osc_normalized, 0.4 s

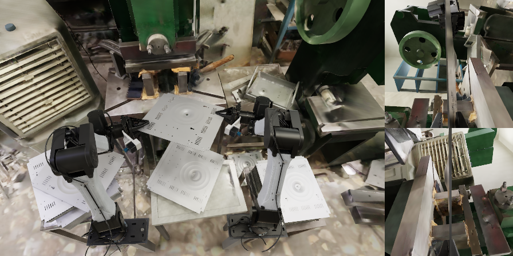R 444 -145 115, 26 96 -4, 22 -2 98, 2. L 381 159 141, 30 -95 -4, -12 1 -99, 15. Camera -123 0 880, 54 -3 -84, -4 -100 1

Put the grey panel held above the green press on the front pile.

[0.025, -0.023, 0.092, -0.019, -0.094, -0.024, 1.00, -0.035, 0.010, -0.113, -0.029, 0.154, 0.017, -0.07]
